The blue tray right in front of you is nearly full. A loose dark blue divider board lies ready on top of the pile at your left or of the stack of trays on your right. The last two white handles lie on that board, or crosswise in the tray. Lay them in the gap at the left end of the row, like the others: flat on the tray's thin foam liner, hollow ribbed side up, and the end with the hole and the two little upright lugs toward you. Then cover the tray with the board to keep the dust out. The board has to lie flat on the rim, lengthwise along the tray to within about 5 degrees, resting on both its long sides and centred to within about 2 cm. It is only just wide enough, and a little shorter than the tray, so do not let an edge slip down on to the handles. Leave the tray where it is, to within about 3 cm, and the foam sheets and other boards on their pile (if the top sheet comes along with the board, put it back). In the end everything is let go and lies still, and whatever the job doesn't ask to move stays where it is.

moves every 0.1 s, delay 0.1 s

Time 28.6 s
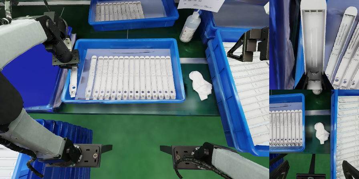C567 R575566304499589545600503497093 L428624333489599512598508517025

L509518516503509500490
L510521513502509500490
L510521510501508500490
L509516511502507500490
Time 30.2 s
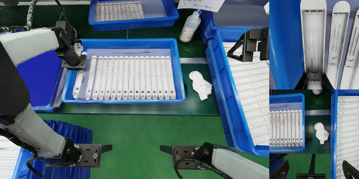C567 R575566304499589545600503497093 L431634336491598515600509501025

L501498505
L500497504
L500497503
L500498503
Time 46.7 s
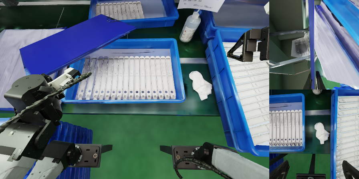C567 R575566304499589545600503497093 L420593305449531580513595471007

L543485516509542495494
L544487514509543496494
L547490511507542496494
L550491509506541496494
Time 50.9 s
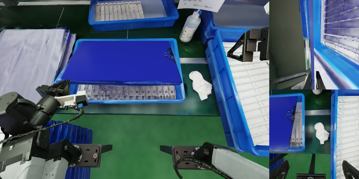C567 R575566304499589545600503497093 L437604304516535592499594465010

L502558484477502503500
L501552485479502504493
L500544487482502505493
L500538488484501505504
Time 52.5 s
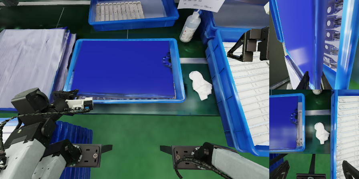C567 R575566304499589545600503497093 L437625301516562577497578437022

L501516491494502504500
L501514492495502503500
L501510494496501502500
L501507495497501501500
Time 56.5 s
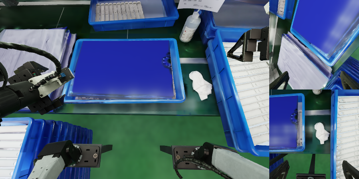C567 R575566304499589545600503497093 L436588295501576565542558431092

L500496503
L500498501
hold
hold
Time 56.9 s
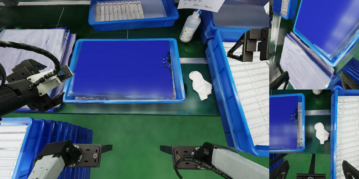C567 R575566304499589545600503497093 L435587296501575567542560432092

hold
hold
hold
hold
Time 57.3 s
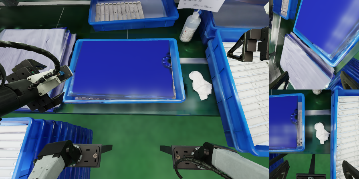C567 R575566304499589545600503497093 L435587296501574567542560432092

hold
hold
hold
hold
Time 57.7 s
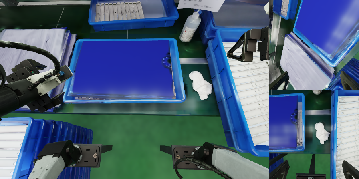C567 R575566304499589545600503497093 L435587296501574567542560432092

hold
hold
hold
hold
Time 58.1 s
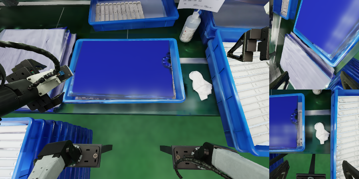C567 R575566304499589545600503497093 L435587296501574567542560432092

done
